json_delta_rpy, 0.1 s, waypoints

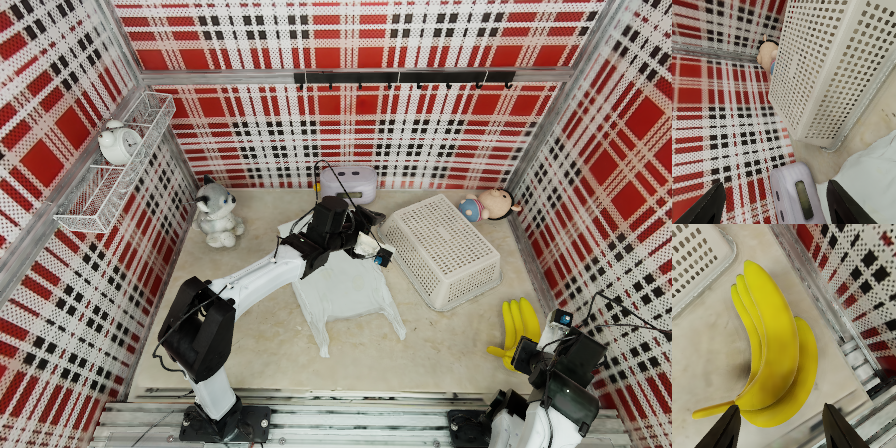R 133 -400 132, 53 -35 -77, -46 -88 9, 58. L 401 -45 237, 52 -74 -42, -37 24 -90, 75. Camera -104 40 893, 62 2 -78, 2 -100 -1

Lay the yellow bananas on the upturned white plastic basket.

{"right": {"position": {"x": 36.6, "y": -24.2, "z": -13.9}, "rotation": {"roll": -3.3, "pitch": -3.7, "yaw": 0.4}}, "left": {"position": {"x": -5.8, "y": 60.5, "z": 15.3}, "rotation": {"roll": -6.9, "pitch": 8.6, "yaw": 11.0}, "grip": 0.80}}
